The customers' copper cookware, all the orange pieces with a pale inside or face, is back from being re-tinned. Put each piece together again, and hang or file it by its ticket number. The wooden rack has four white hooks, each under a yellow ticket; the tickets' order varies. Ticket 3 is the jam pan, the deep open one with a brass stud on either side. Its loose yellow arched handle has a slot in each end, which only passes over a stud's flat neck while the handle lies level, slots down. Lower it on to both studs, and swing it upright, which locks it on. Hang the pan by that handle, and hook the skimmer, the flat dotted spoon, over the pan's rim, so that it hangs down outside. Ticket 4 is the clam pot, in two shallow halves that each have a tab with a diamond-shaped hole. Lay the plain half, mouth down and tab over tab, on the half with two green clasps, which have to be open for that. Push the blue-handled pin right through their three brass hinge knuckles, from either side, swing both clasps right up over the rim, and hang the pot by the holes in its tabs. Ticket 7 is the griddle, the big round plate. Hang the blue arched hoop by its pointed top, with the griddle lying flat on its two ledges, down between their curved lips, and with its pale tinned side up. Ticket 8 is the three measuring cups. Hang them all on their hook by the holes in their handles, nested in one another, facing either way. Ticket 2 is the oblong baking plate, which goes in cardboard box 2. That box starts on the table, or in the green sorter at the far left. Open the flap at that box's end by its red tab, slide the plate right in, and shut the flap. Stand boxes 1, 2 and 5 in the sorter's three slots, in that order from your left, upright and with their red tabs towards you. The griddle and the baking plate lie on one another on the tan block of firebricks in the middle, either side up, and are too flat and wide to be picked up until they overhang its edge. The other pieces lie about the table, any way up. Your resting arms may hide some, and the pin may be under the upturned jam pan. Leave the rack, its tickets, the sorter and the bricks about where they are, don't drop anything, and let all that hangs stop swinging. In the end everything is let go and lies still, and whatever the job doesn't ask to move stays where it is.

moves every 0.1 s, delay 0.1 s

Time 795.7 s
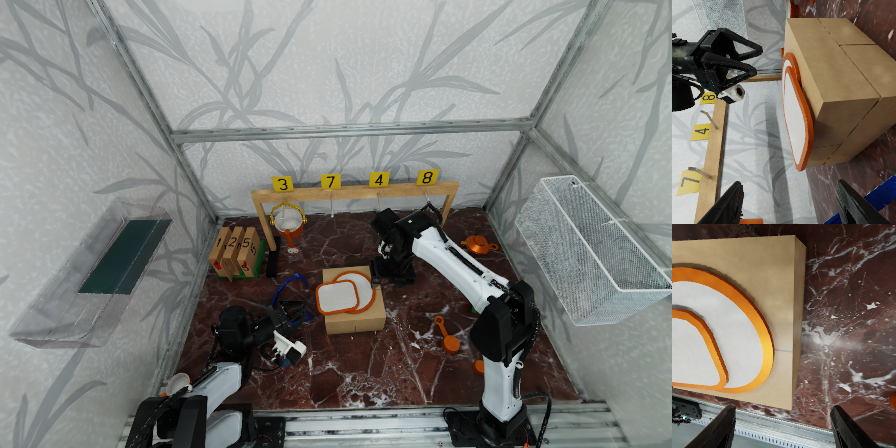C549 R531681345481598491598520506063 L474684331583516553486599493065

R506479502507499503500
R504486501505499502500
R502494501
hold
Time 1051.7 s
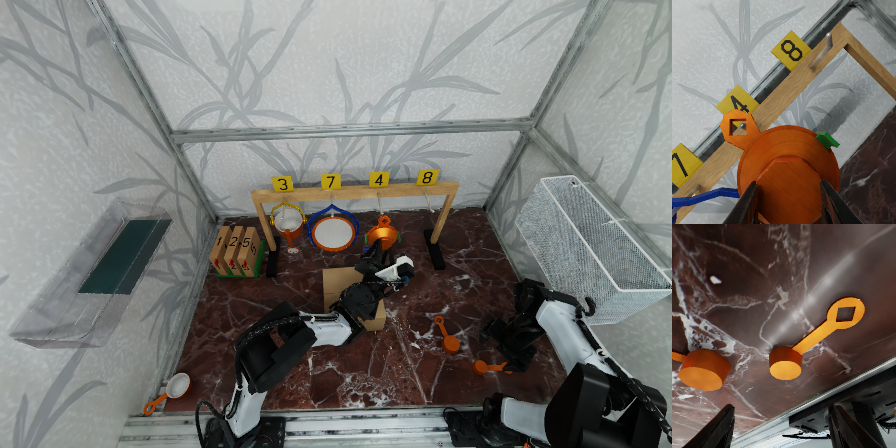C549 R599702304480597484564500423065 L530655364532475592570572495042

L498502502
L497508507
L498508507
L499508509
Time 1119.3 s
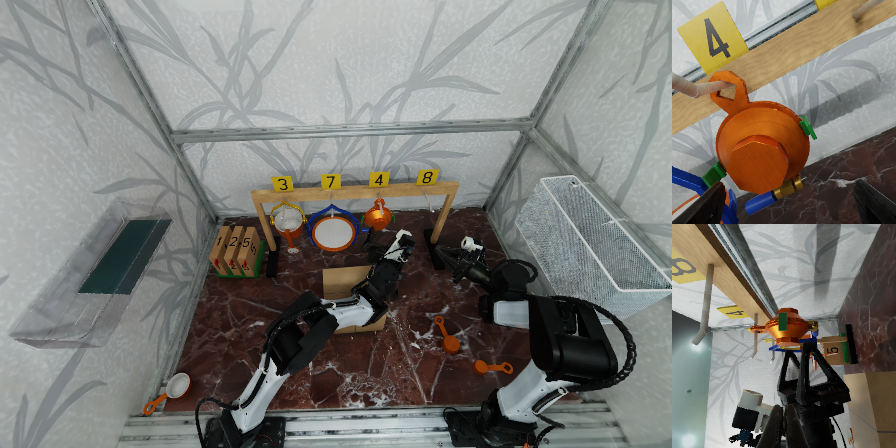C549 R567665368421490561483598493000 L533666382501490600591541503089

L496488499497484466500
L498489499498485470500
L500492499499487473500
L499495499500490479500
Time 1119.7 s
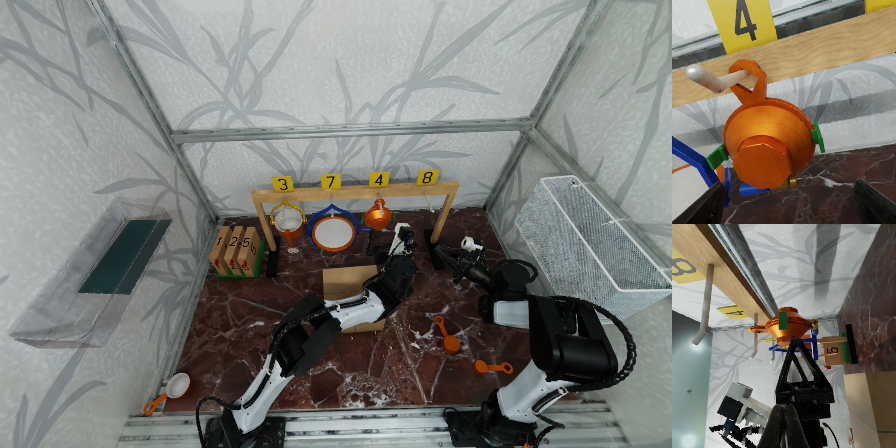C549 R567665368421490561483598493000 L535664382486498599597520514089

L498496499501492483500
L498495499503493485500
L499492500504494486500
L500490499505495486500
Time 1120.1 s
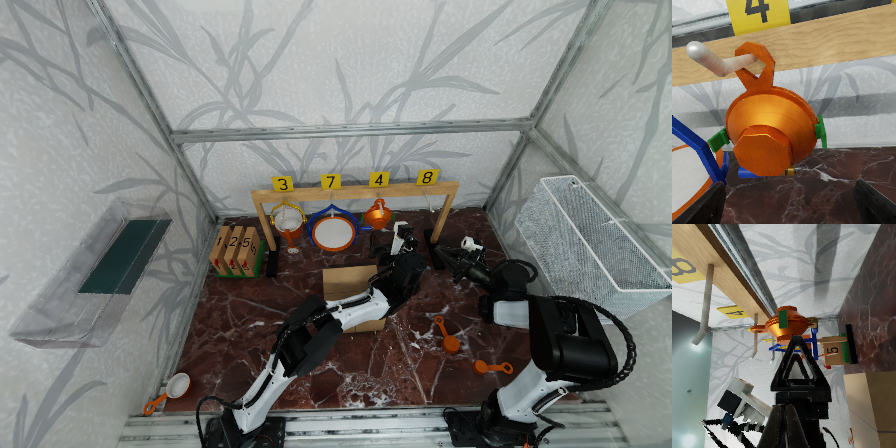C549 R567665368421490561483598493000 L535666382480503598597514519089

L500488499505497487500
L500487499506497488500
L500486499506498489500
L500484500507498489500
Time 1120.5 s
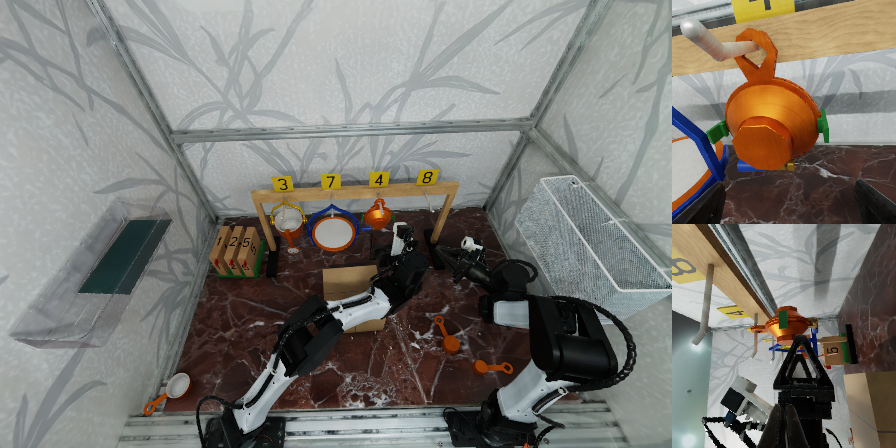C549 R567665368421490561483598493000 L535666382479504598597512521089

L501485499507498490500
L501487500506499491500
L500490500505500493500
L500492500504500495500
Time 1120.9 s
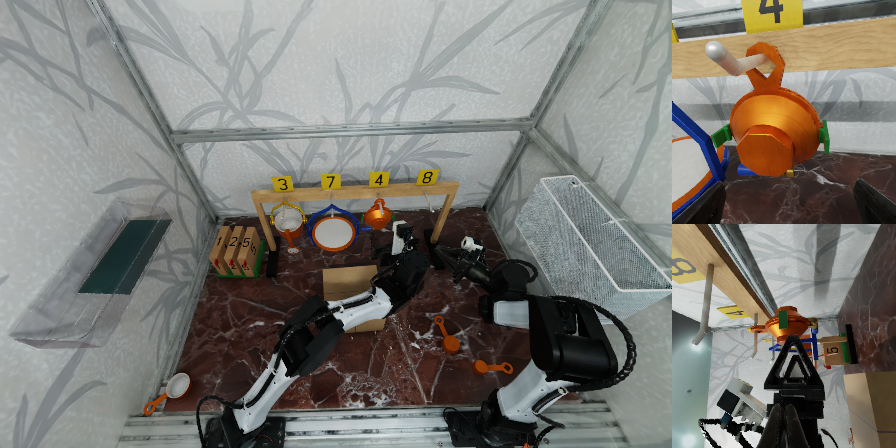C549 R567665368421490561483598493000 L535664382477502597597506522089

L499494500503500496500
L499497500
hold
hold
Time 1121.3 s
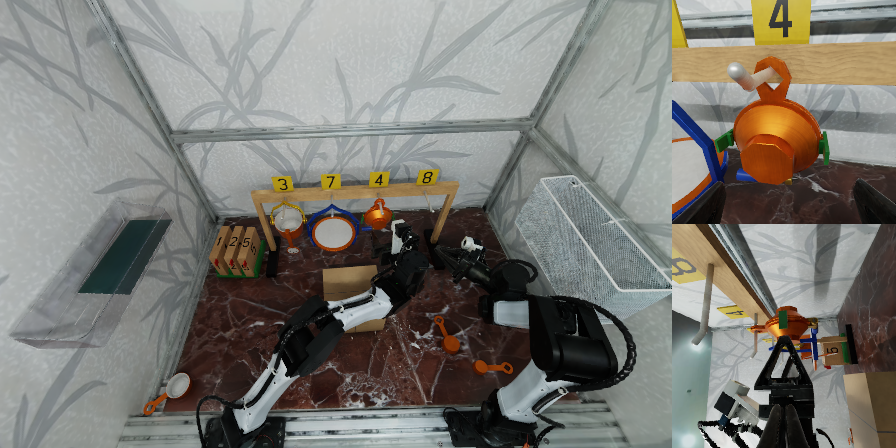C549 R567665368421490561483598494000 L535662382477500597597501523089

L500503500
L500503500
L500503500
L500503501
L500503500
L500503500
L499503500
L497502506498498501500
L496501511498496501500
L496499513499496500500
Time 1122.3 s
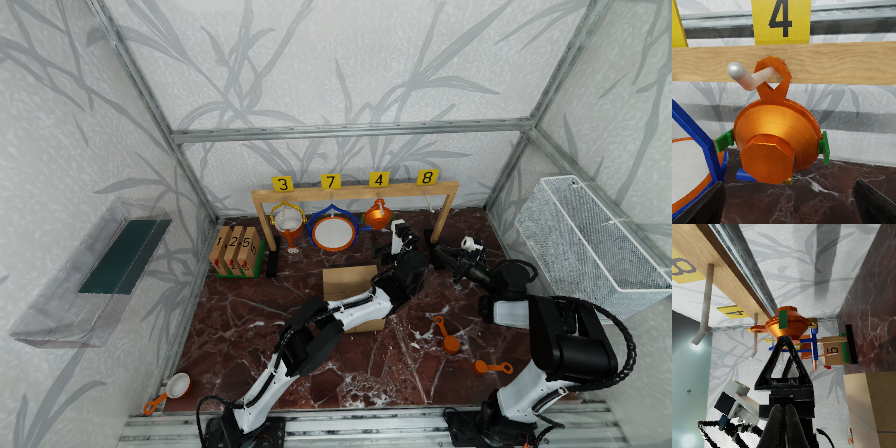C549 R567665368421490561483598494000 L535663382477500597597503523089

L495495514500495498500
L493494514500495498500
L493492513500495497500
L494493510500497497500
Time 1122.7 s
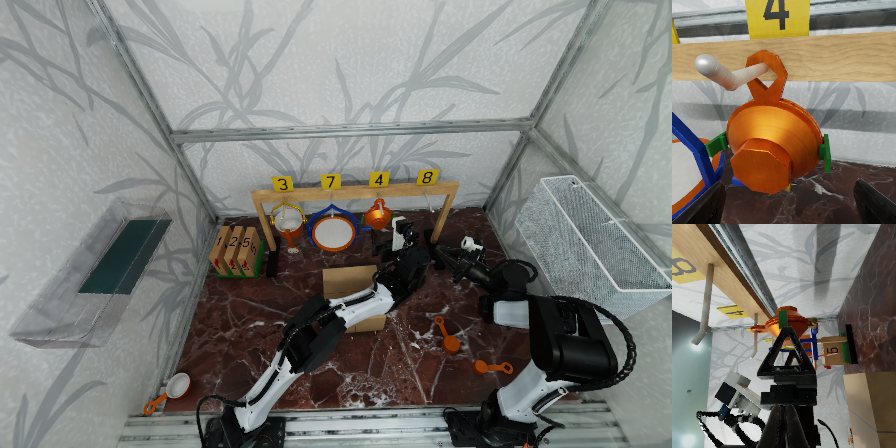C549 R567665368421490561483598494000 L535663386474501596596503526089

L494495510500498498500
L494496510
L495495511
L496495508
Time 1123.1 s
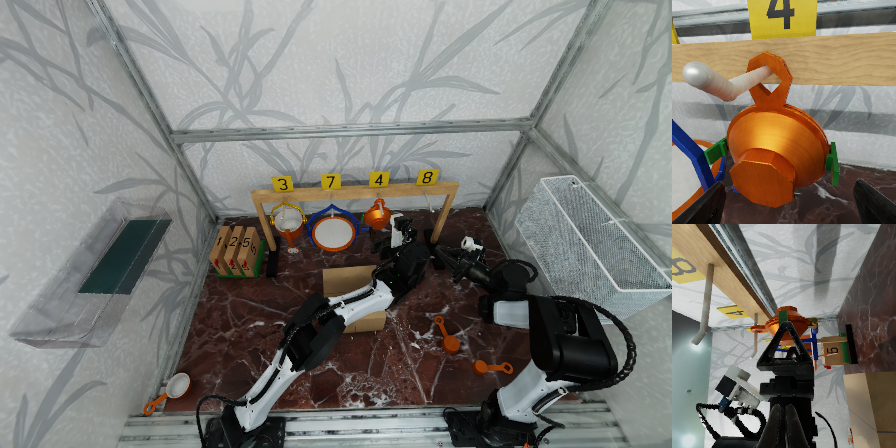C549 R567665368421490561483598494000 L534663388472502596596503528089

L498494506501499497500
L499494504501499497500
L499494504501500497500
L498494504
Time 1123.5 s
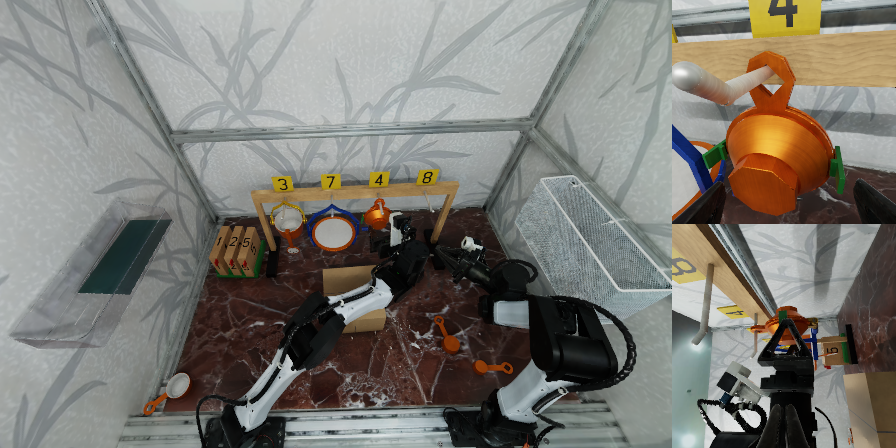C549 R567665368421490561483598494000 L533663388471502596596503528089

L499494503
L499494503
L499495503
L499497502
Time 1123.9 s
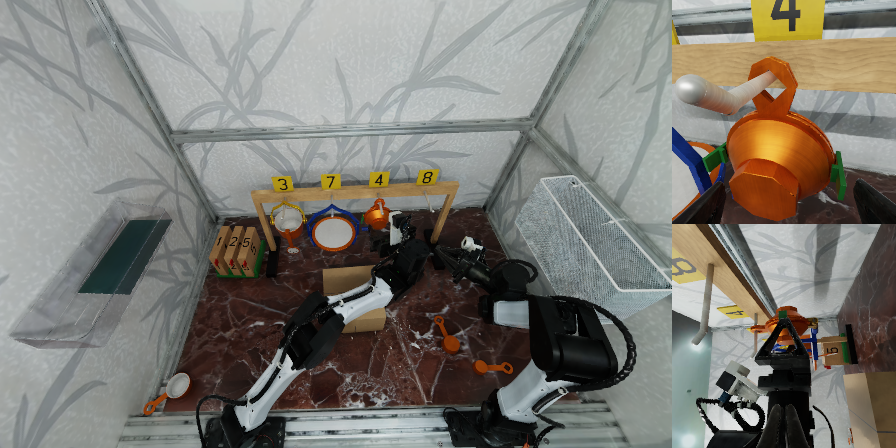C549 R567665368421490561483598494000 L533662389471502596596501529089

hold
hold
hold
hold
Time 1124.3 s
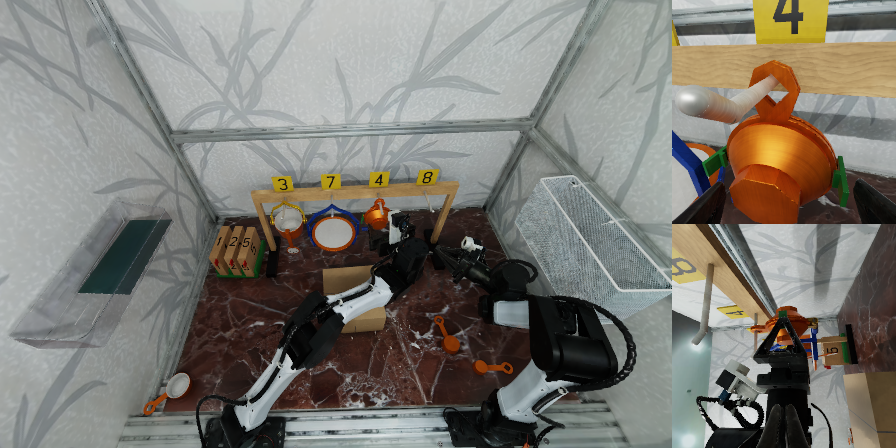C549 R567665368421490561483598494000 L533662389471502596596501529089

L500499499501500500495
L500499499501500500495
L500499499501500500493
L500500499500500501493
L500501499500500501493
